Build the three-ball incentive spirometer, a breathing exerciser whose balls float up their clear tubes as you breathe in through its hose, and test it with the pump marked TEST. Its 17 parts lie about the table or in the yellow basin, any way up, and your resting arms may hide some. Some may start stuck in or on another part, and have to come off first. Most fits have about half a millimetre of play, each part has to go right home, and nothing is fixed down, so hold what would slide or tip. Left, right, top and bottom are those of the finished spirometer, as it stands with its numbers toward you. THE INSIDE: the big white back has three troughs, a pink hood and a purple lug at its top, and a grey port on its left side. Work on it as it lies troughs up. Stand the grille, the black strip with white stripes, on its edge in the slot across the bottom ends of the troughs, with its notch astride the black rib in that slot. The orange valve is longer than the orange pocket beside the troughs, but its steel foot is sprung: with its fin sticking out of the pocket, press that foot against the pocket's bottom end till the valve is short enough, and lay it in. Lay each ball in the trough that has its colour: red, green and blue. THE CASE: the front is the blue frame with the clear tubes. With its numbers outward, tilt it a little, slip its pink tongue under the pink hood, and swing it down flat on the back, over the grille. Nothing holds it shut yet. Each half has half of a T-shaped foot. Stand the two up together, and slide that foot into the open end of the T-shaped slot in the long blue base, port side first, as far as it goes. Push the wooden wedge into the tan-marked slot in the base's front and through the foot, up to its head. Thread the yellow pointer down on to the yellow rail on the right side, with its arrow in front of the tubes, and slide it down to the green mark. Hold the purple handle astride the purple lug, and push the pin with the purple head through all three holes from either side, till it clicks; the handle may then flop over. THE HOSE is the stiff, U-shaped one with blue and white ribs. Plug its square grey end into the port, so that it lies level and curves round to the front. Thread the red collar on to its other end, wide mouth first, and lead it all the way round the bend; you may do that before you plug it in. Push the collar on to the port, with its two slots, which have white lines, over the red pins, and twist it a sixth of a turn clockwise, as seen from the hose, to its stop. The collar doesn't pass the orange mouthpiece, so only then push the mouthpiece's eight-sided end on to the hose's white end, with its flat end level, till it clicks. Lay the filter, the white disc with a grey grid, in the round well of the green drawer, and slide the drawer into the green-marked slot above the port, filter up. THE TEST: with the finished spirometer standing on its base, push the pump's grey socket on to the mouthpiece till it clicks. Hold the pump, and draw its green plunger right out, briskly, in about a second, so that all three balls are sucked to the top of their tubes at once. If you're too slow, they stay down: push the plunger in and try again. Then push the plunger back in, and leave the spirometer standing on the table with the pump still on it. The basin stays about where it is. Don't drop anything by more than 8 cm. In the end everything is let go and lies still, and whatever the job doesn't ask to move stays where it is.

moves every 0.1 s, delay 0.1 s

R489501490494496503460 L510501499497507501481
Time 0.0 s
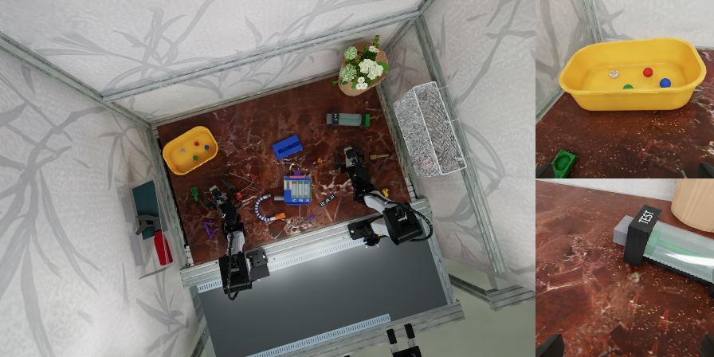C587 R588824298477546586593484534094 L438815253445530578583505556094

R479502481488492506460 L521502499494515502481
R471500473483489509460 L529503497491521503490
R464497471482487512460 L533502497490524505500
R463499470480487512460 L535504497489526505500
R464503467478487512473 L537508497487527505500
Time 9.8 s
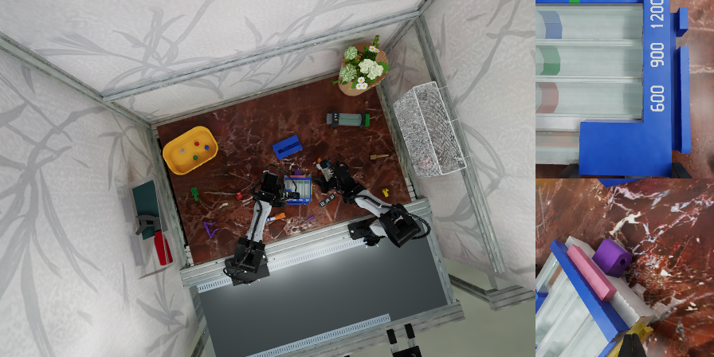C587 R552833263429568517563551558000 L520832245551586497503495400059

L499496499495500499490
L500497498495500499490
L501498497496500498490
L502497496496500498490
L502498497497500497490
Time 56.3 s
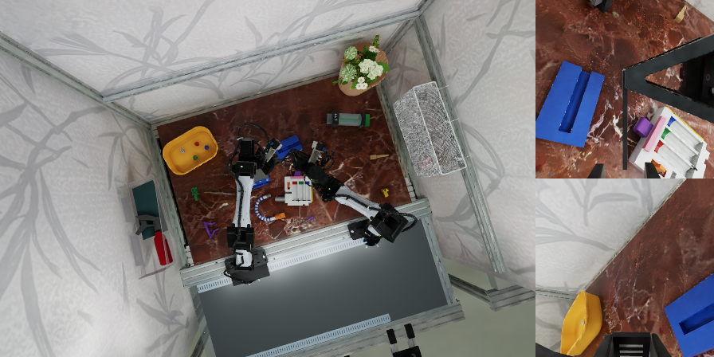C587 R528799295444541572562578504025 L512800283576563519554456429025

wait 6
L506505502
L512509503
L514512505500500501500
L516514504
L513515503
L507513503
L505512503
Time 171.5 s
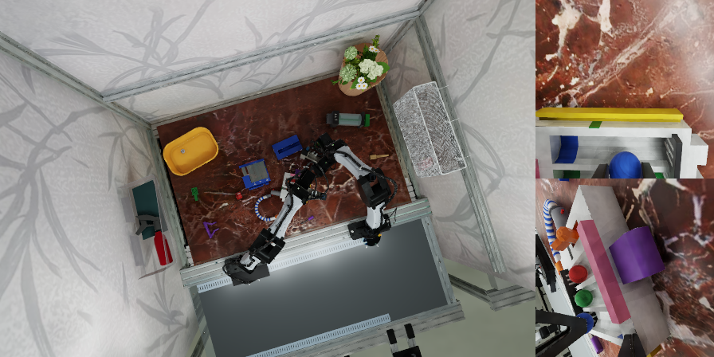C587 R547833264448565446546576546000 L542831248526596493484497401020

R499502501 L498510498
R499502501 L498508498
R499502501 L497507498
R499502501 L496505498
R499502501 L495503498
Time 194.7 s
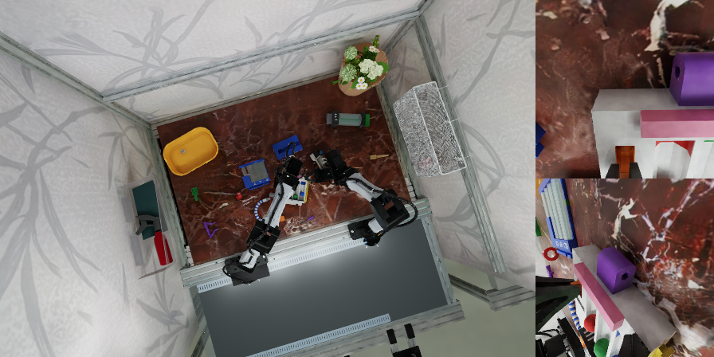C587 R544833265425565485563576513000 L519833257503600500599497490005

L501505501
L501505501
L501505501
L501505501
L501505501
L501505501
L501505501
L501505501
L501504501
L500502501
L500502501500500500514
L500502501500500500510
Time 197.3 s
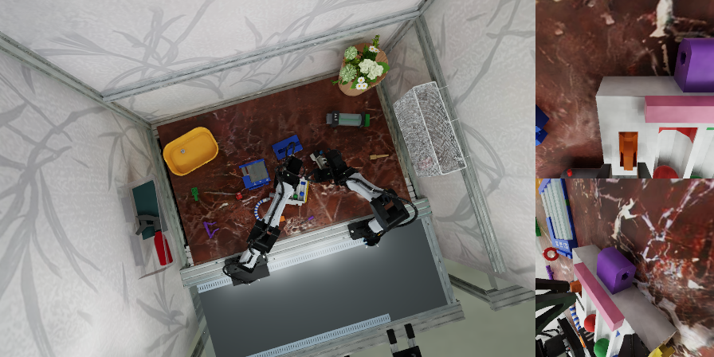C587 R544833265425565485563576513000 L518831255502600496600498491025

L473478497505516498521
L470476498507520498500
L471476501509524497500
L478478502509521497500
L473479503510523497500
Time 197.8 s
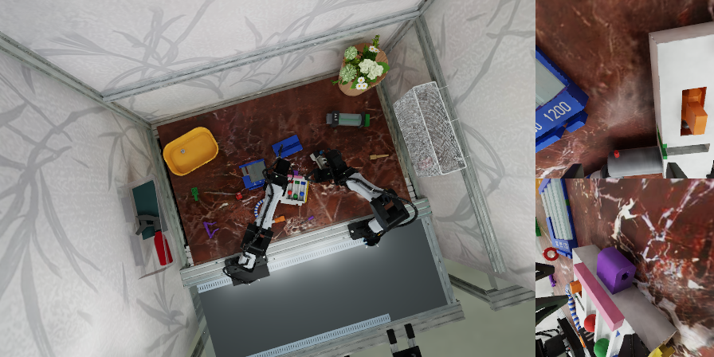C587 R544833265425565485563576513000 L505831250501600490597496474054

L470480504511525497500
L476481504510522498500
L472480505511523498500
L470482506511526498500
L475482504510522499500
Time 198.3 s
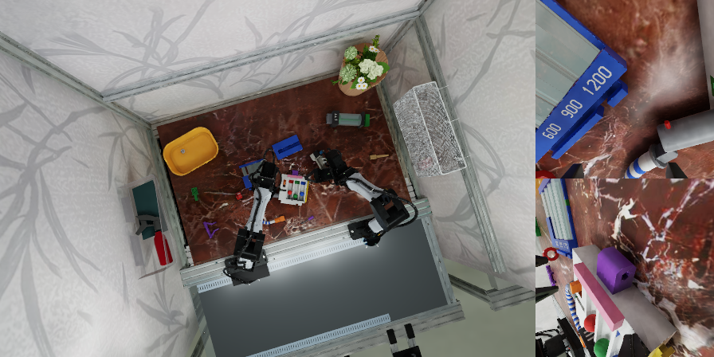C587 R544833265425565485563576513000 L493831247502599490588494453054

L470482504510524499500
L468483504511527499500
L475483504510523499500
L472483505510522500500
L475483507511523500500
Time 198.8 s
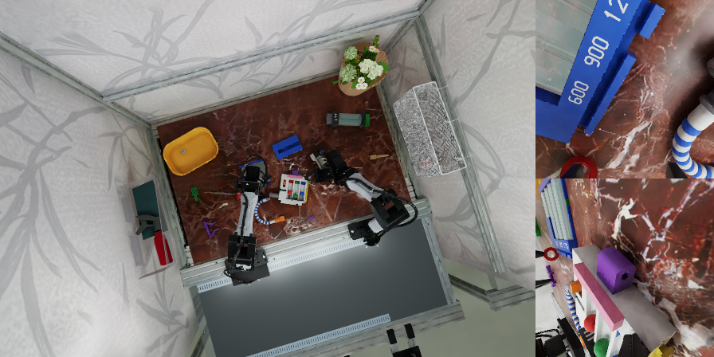C587 R544833265425565485563576513000 L480831244501599490575492435054

L475484503510523500500
L481483506510517500500
L485483508510516500500
L487484508510515500500
L486484506509513501500
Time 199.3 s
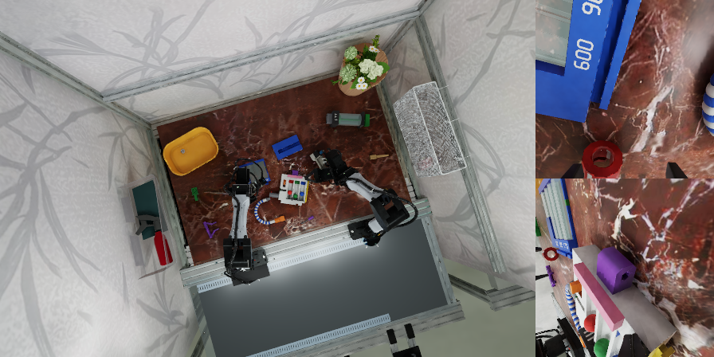C587 R544833265425565485563576513000 L472831243501600490561492422054

L487483506509511501500
L489483508510511501500
L490483508509510501500
L490484507509509501500
L490484508509509501500
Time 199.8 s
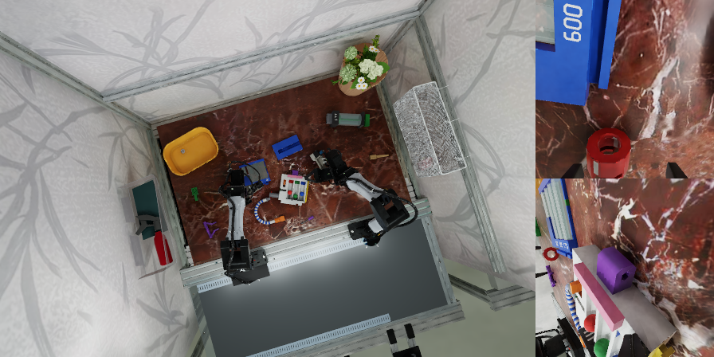C587 R544833265425565485563576513000 L468832242501600491553491416054

L492484508509507501500
L495483509509506501500
L497483509509504501500
L499483509509504501500
L499483509509503501500
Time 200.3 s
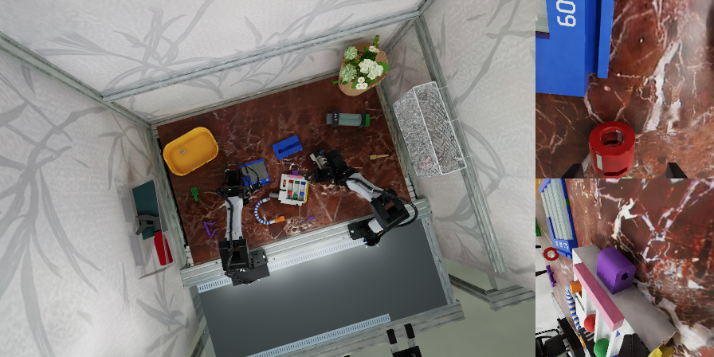C587 R544833265425565485563576513000 L466832242501600491549491413054

L499483509509502501500
L499485508508502501500
L499490506505501501500
L499497502
hold
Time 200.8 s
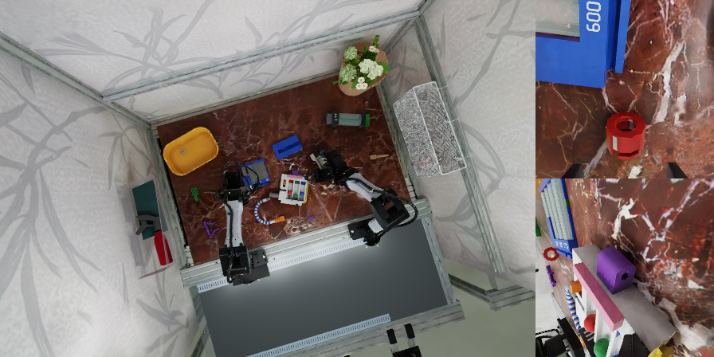C587 R544833265425565485563576513000 L465827244500600499547499412054

hold
L500510499
L499517499500500501500
L499520499
L499519501501501501500
L500517504
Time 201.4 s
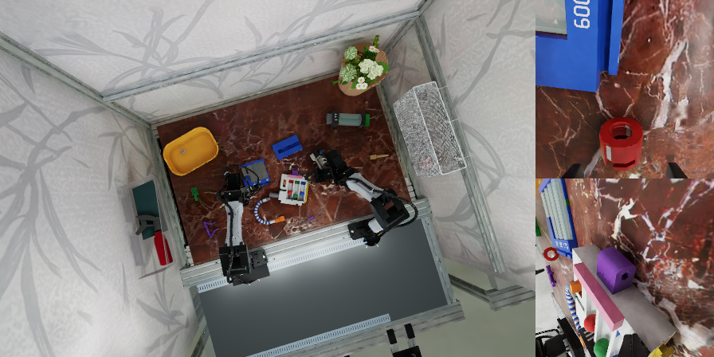C587 R544833265425565485563576513000 L465831243499600499547500412054

L500517503
L500517503
L500517501
L501517501
L501516500
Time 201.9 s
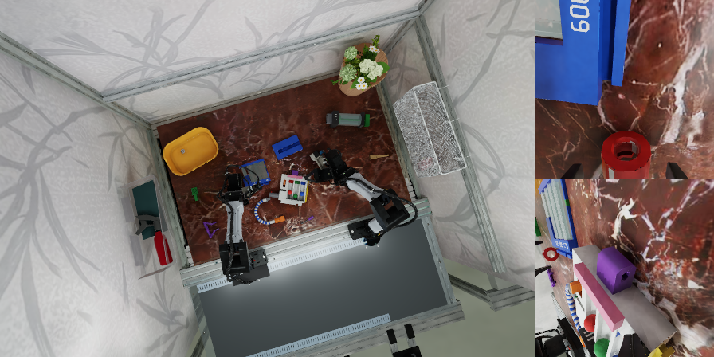C587 R544833265425565485563576513000 L465835244499600501546502411054

L501513500
L501510499
L501508499
L501508499
L501507498
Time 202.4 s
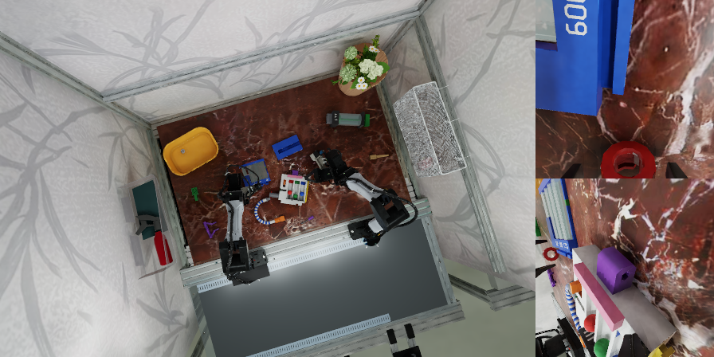C587 R544833265425565485563576513000 L465837244499600501546502411054

L501504499
hold
hold
hold
L500500500500500500470
L500500500500500500470
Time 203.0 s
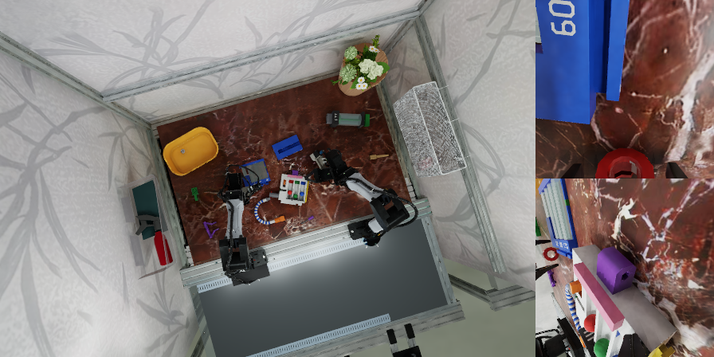C587 R544833265425565485563576513000 L465838244499600500546500411047

L500500500500500500484
L500500500500500500492
L500500500500500500492
L500500500500500500492
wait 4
L500493496
L499487493
L498487482
L498488472
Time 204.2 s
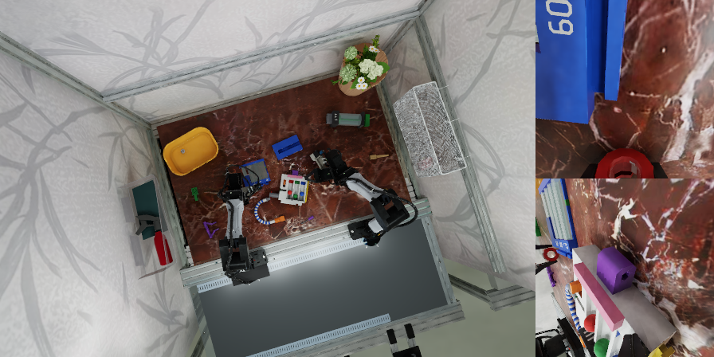C587 R544833265425565485563576513000 L465838243499600499546500411033

L498489475
L497491478
L497493483
L497494482
L497493488
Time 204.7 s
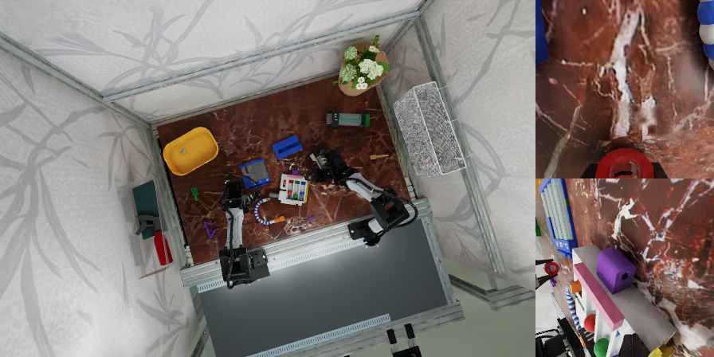C587 R544833265425565485563576513000 L465837233499600497546498411033

L497495492503500500490
L497496495503500500490
L497498494503500500490
L497497497504500500490
L498498500504500500490
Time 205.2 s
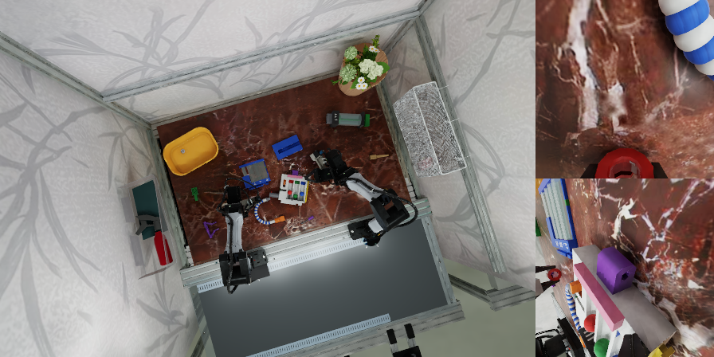C587 R544833265425565485563576513000 L464838228499600496546497411033

L498500503504500500490
L498501503504500500490
L498501503503500500490
L498501503
L498501502
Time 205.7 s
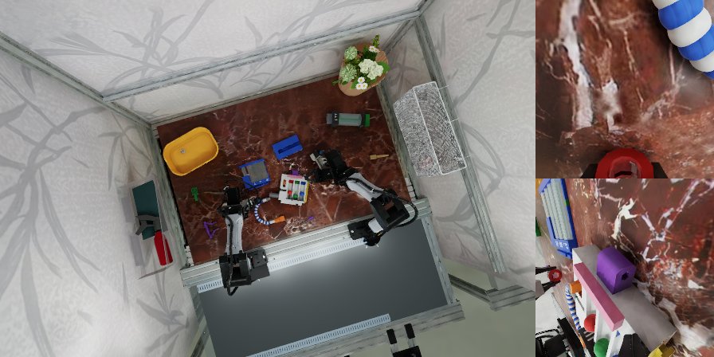C587 R544833265425565485563576513000 L464838228499600497546498411033

L499501502
L499501502
L499501502
L499501502
L499500502
L499500502
L499501502
L499500502
L499500502
L499500502
L499501502502500500516
L499500502502500500516
L499500502501500500512
L500497501
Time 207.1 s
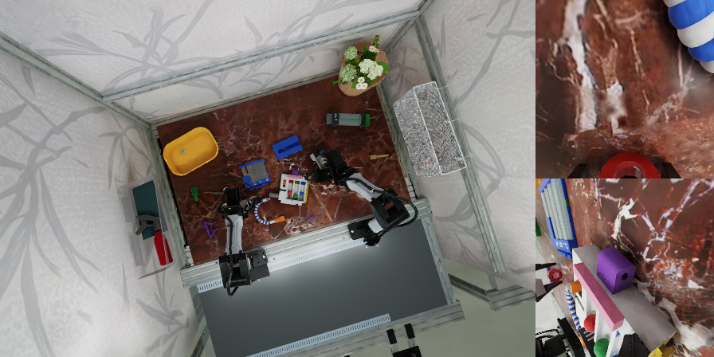C587 R544833265425565485563576513000 L464839228499600500546500411047

L500497500
L500497500
L500497500
L500497500
L501490500
L501484500
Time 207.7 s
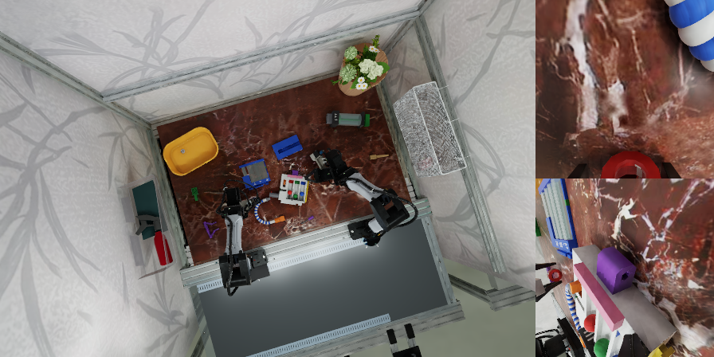C587 R544833265425565485563576513000 L464839228499600499546500411047

L501476499
L502470499
L502467504502501497527
L502467510502501493527
L503474520503503486514
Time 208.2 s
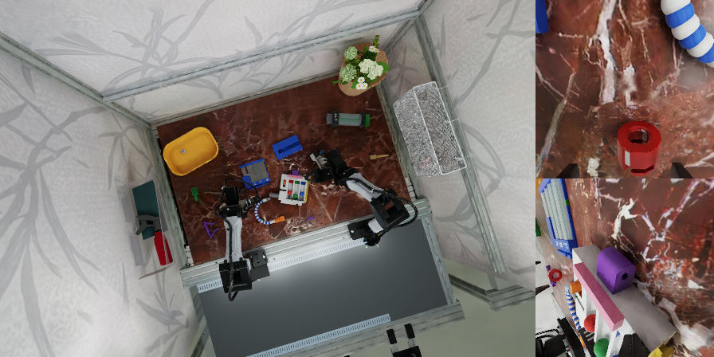C587 R544833265425565485563576513000 L463830230500600501546501411066

L505480527504504481500
L508491531504506478500
L511499532504508476500
L512504532504508476500
L512505531505507478500
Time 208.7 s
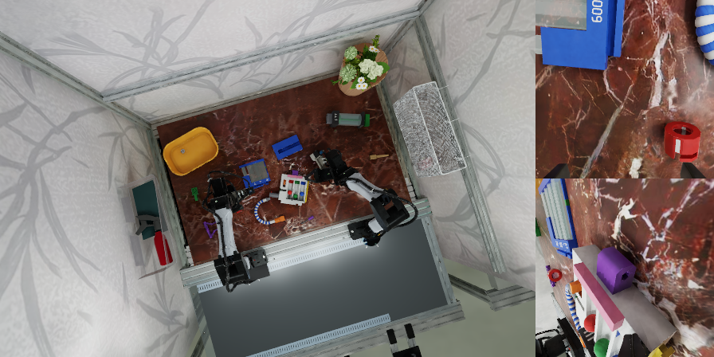C587 R544833265425565485563576513000 L462823243519598507543498410073

L512504526505506481500
L512505520505505484500
L511505516504504486500
L509506514503503488500
L507506513503503490500
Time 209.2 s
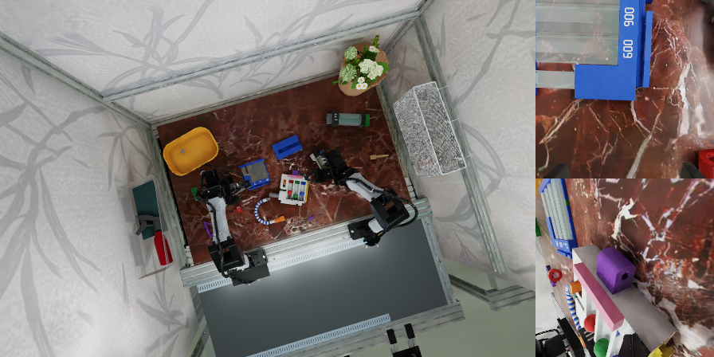C587 R544833265425565485563576513000 L463826252537592510538495407073

L506505512503502491500
L506505512503502491500
L506505512503502492500
L506505512503502492500
L505504509503501493500
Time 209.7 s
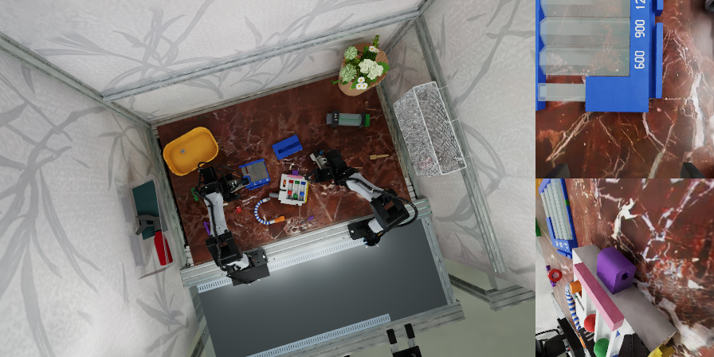C587 R544833265425565485563576513000 L464828255544589511535494407073

L505503507502501495500
L504502505502500496500
L504502504501500496500
L504502504501500496500
L504502503501500497500
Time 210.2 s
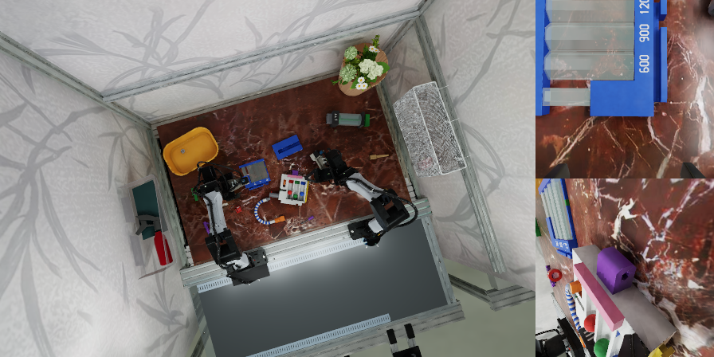C587 R544833265425565485563576513000 L464829256546588511534494406073

L503502503
L502501502
L502501501
hold
hold
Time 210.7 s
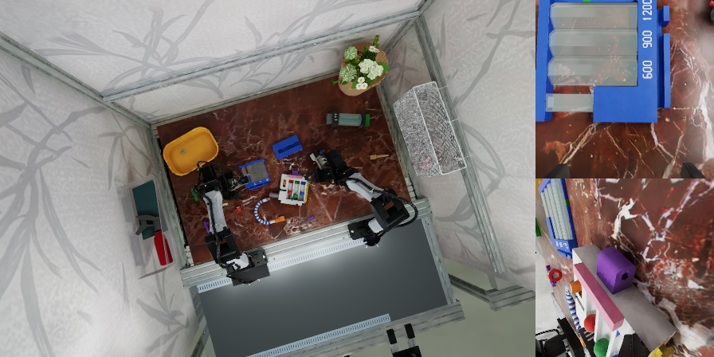C587 R544833265425565485563576513000 L465829257548587513534494406073

hold
L506509501
L510516502
L512521502499501500500
L513520500
L511517501
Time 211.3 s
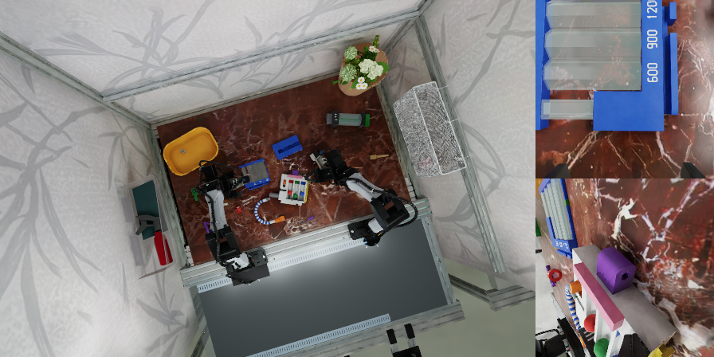C587 R544833265425565485563576513000 L466833258548587513534495406073

L508513501
L508512500
L508512499
L508512498
L508511498
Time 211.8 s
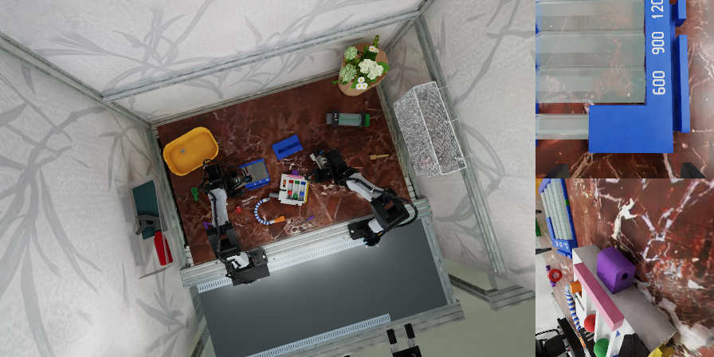C587 R544833265425565485563576513000 L468837260548587513533496406073

L508511498
L506508498
L505506497
L504504496
L504504496
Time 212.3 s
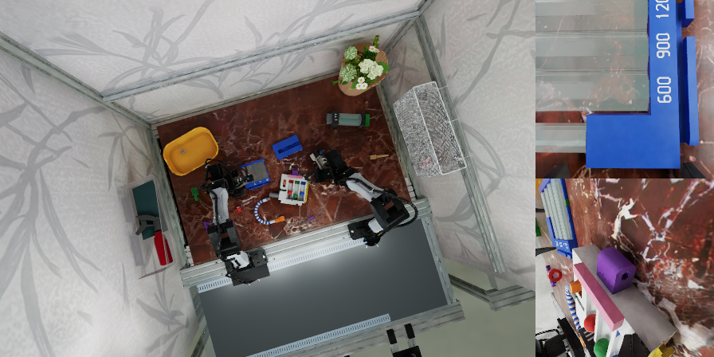C587 R544833265425565485563576513000 L469839260548587513533496406073

L504504495
L504504495
L504503496
L502502498
hold
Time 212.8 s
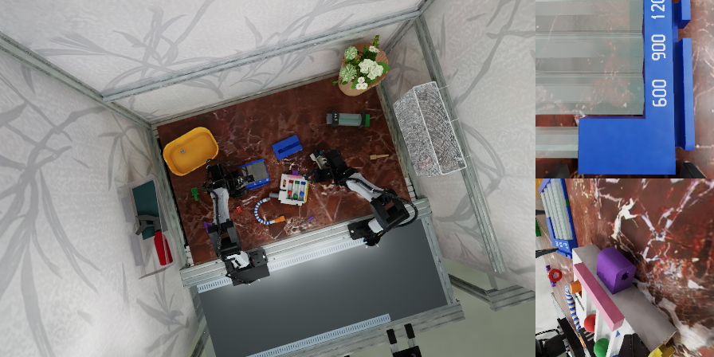C587 R544833265425565485563576513000 L470840259549587512533495406073

hold
hold
L500500499500500500473
L500500500500500500473
L500500500500500500485
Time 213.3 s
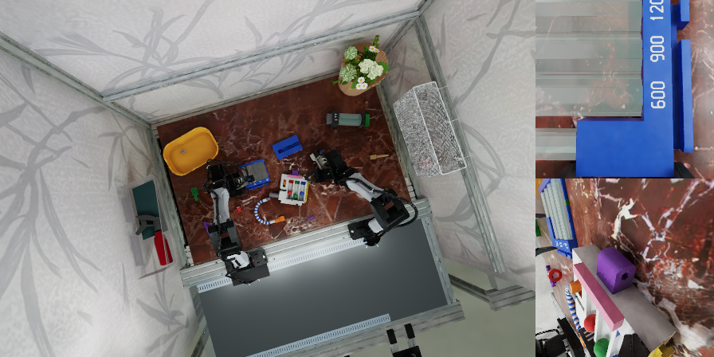C587 R544833265425565485563576513000 L471840259549587512534494406060

L499500500500500500489
L499500500500500500489
L499500500500500500489
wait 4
R500497501 L500487500
R500493501 L500474500
R500490501 L504462493499501500490
R500487500 L508451489500502500490
R498487500 L507454492503502501490
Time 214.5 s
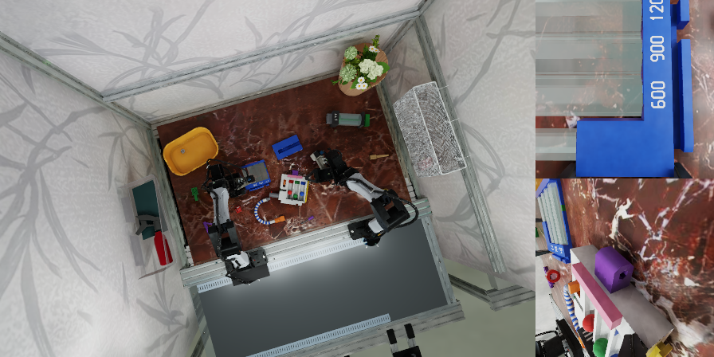C587 R545833265426566485565575512000 L471838257550586508534490406059

R494481501 L513456486504504501490
R491474503501498503500 L519462480503506501490
R489468505502497504500 L524464471502507501490
R487468505502496506500 L520472474501506500490
R476463510506492509500 L521473474501507500490
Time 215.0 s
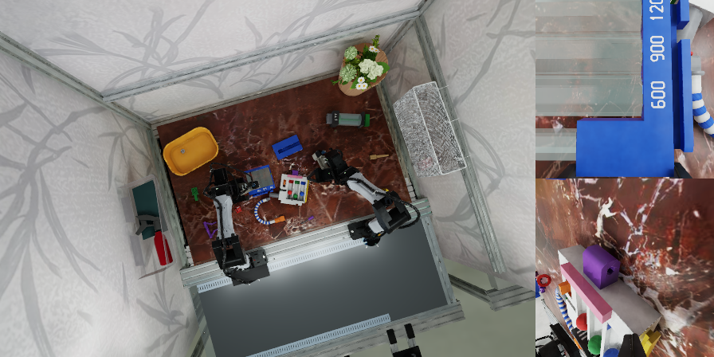C587 R547833265432572485572569509000 L477826250550587506529490405059

R464456517509488511500 L523475474501508500490
R452449524512484513500 L529473469500510500490
R457456519510486514500 L523475476501508500490
R463464513509485512500 L524476478501509500490
R467468509508483511500 L528479477500511500490
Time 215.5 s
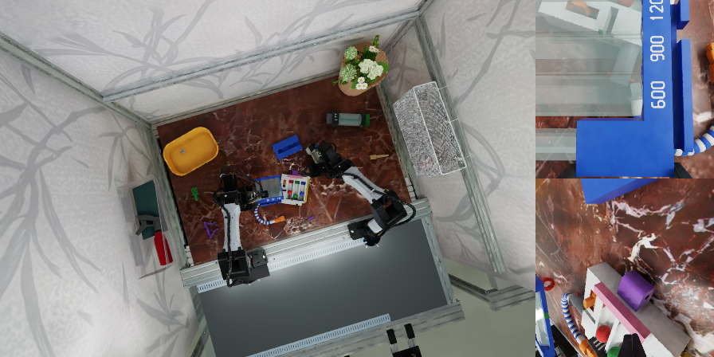C587 R540827271436575485573566519000 L487820241550587499520488403059

R462465513510481512500 L535479473499513500490
R465464511509484513500 L527481477499510500490
R466465508510483513500 L528487486499512500490
R466467508510481512500 L532493494498514500490
R466469509510481513500 L532494499498514500490
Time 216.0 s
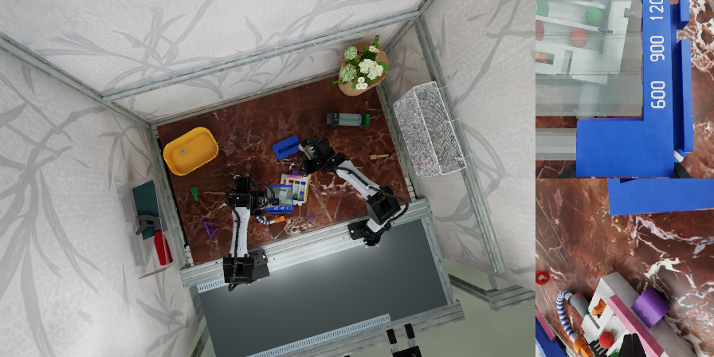C587 R535824275441578481571562534000 L498816235549586489504485401059

R467470507511481513500 L529503512498514500490
R471471504510481512500 L521509522499512499490
R471472504510480512500 L517515529499511499490
R471474503512478513500 L515517525501509499490
R474477501513476512500 L514517519502507499490
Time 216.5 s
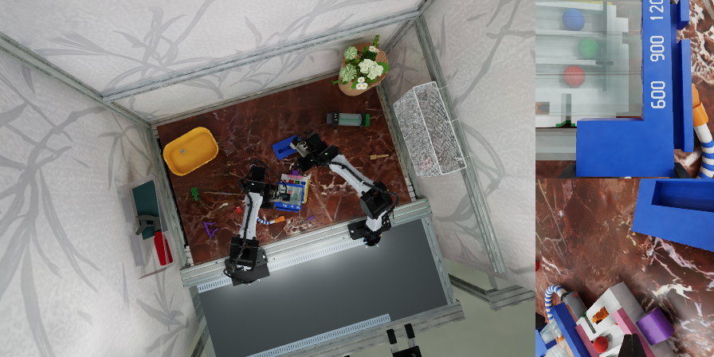C587 R530822277446582479564556552000 L509823241546585475489478403059

R478482497514474512500 L509508511503505499490
R480485496515473512500 L506500510505503499490
R485491492515473512500 L503496507504502499490
R488494490515473512500 L503495505503502499490
R485491493511479513500 L502495504503501499490
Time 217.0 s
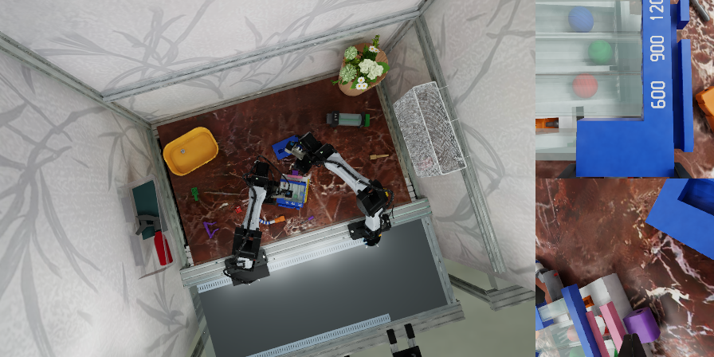C587 R531825275455586477549545575000 L511828244545585474485478404059

R488492492508483513500 L502494504503501499490
R487489493507486514500 L502495503
R487489492506488515500 L502495503
R483484495506490516500 L502495502
R479477499507491518500 L501495502
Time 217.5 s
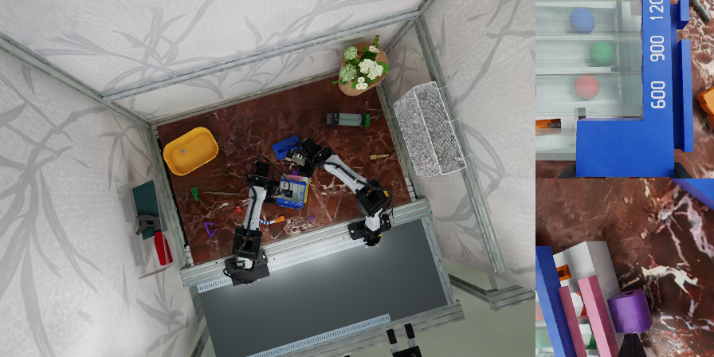C587 R536833270464590474538540584000 L511827244545585474484479403059

R476472502508492519500 L501496501
R476471502507492519500 L501496501
R476470502507493519500 L501497501
R476471501507493519500 L501497501
R475470502506494519500 L500497500
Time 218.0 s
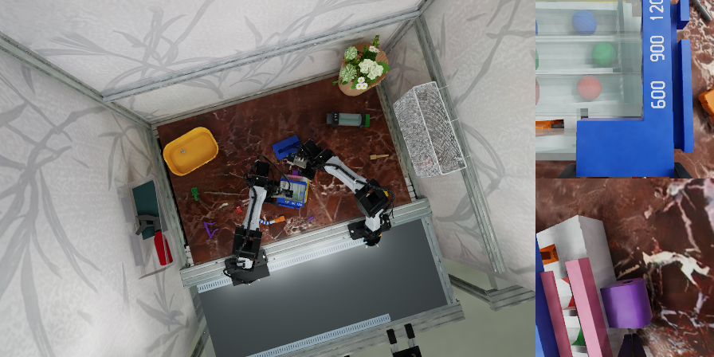C587 R539836268466590474533537587000 L512827244545586475484480403059

R473468504505495519500 L500497500
R471466505505496519500 L500497500
R471466505504496518500
R471466504504496518500
R471466504504496518500
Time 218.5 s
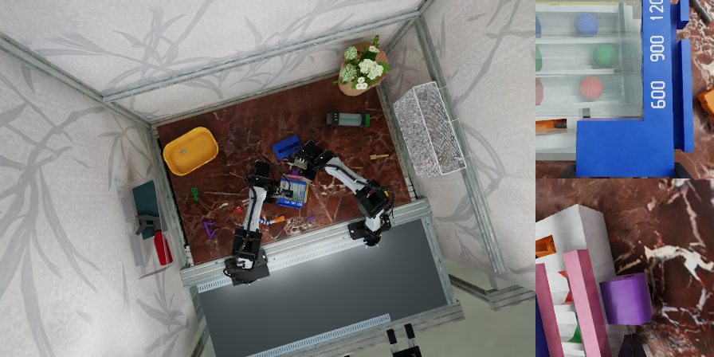C587 R539837268466591475530536588000 L512826245545586476484481403059

R473468504503497518500
R476474502501498515500
R482483500498498512500
R488491498497499508500
R494496495496499504500
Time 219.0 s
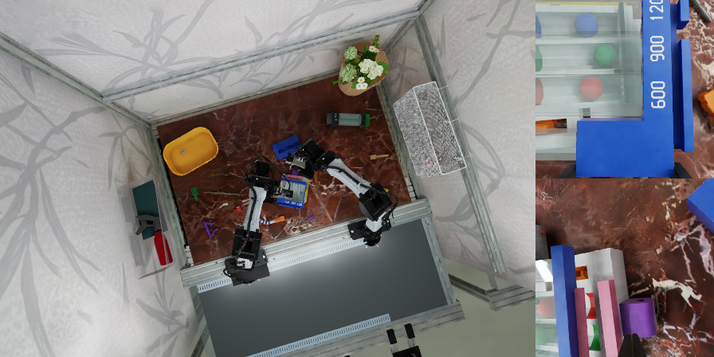C587 R533829270455587480524534591000 L512826245545586476484481403059

R498500496497499502500
R500501497
R501502498
R501503499
R502503500
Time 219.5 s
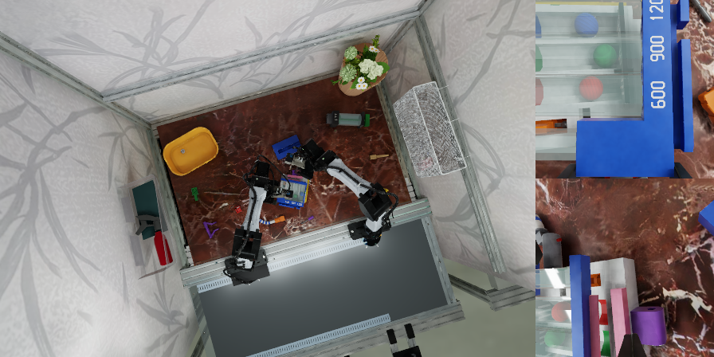C587 R532828269452585477522537590000 L512826245545586476484481403059

R502503500
R502503500
R502503500
R502503500
R501503500
R501503500
R501503500
R500508500
R500512499
R500514499499500500500
R500517498
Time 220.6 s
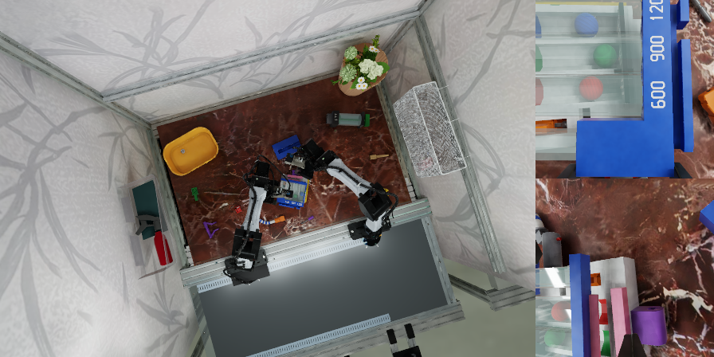C587 R532828269452585477521537590000 L512826245545586476484481403059

R501518497
R502518496
R502518496
R501518496
R501515496
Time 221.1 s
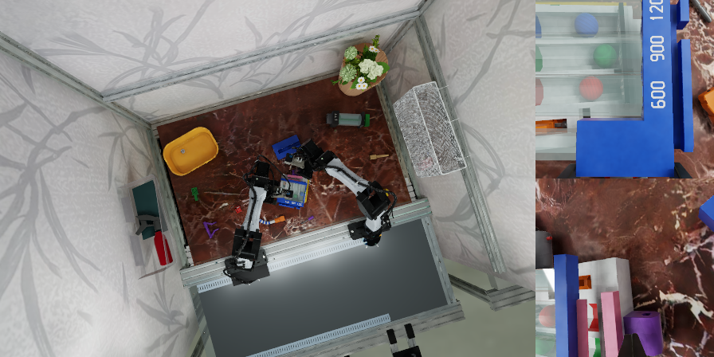C587 R532831269452585477521537591000 L512826245545586476484481403059

R501513496
R502510496
R502509496
R502509495
R503509495
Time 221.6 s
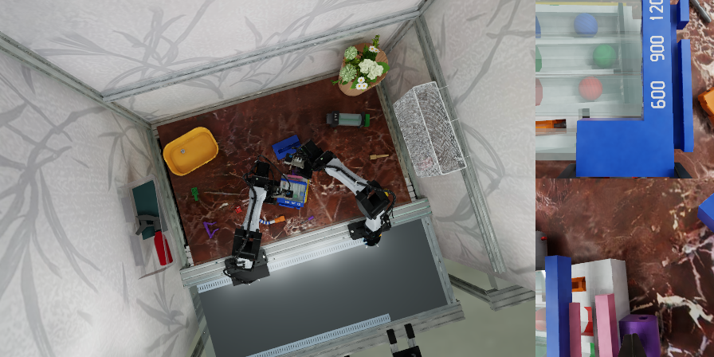C587 R531833269451584477521536591000 L512826245545586475484481403059

R502508496
R501505497
R501504498
R501504498
R502504498
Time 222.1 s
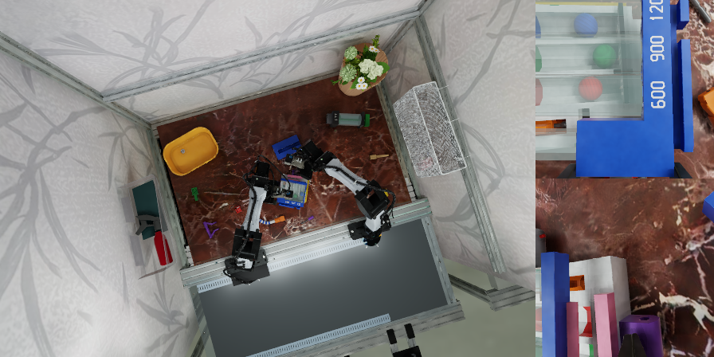C587 R532834269451584477521537590000 L512826245546586475484481403059

R502504498
R502504498
R502504498
R502504499
R502503499
R502503499
R502503499
R502503498 L500502501
R502503498 L500505503501501500490
R502503499 L500507503
R502503499 L501508504
R502503499 L500510503
R501503499 L500511503
